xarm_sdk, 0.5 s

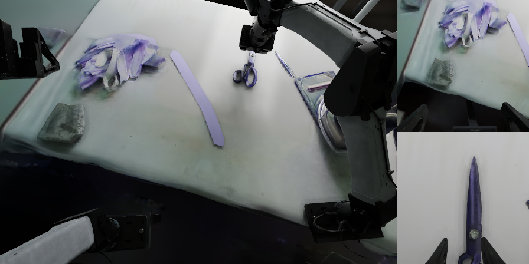R 549 -137 46, 38 -9 -92, -24 -97 0, 42. L 279 361 299, 45 1 -89, 1 -100 0, 95. Camera 46 99 564, 36 -6 -93, -6 -100 4
right.set_servo_cartesian([549.5, -137.4, 45.8, -179.7, -23.1, -14.1])
right.set_gripper_position(382)
left.set_servo_cartesian([279.4, 361.5, 298.8, -179.9, -26.6, 0.4])
left.set_gripper_position(850)

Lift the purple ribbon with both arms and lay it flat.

right.set_servo_cartesian([470.7, -104.9, 83.6, -181.3, -18.7, -7.4])
right.set_gripper_position(435)
